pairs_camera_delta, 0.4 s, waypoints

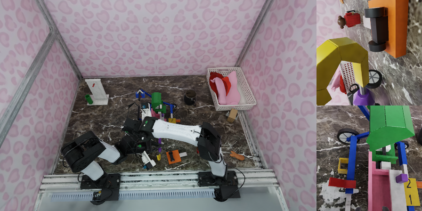R -35 73 920, 14 -30 94, 97 -14 -19, 21. L 1 223 948, 91 3 41, -36 52 77, 15. Camera 986, 0 -55 -83

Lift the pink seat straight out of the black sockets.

R: position x=+1 y=+0 z=+11 rotation rx=-0.4 ry=+0.0 rz=-0.3 grip=-1 | L: position x=+0 y=+0 z=+0 rotation rx=-0.4 ry=-0.3 rz=-0.1 grip=-15
